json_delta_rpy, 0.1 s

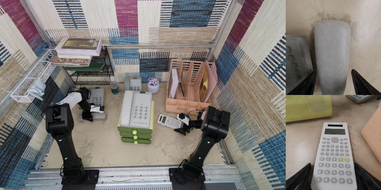R 315 -307 13, 29 79 -54, 94 -35 -1, 93. L 391 318 32, -2 -9 -100, -100 -8 3, 75. Camera -133 -53 896, 64 -1 -77, -2 -100 -1

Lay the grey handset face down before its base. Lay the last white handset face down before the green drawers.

{"right": {"position": {"x": -2.1, "y": -2.0, "z": 6.7}, "rotation": {"roll": 0.0, "pitch": 0.3, "yaw": -0.2}, "grip": 1.00}, "left": {"position": {"x": 1.3, "y": -1.5, "z": 8.6}, "rotation": {"roll": -0.2, "pitch": 0.0, "yaw": 0.4}}}
